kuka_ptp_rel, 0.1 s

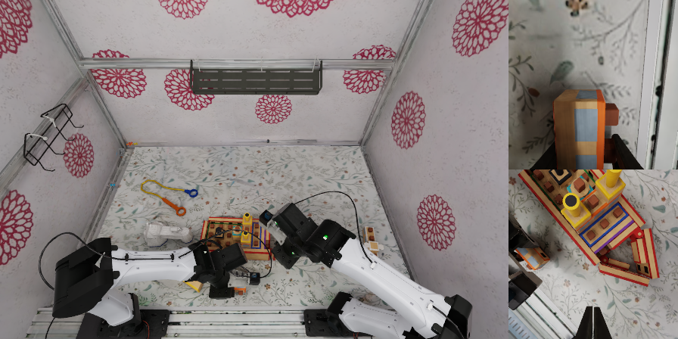R joints 47 60 56 -61 -1 0, 162 -129 173, 30 32 -90, 73 -68 0, 3. L joints -67 92 48 -34 7 23, 97 21 23, -2 -24 -97, -100 3 1, 43. Camera -130 -65 890, 63 1 -77, 0 -100 -1

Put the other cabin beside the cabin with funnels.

R: GRIP(2.9)
L: PTP_REL {A1 1.51, A2 -1.35, A3 0.79, A4 -1.90, A5 1.55, A6 -0.75}
L: GRIP(0.0)
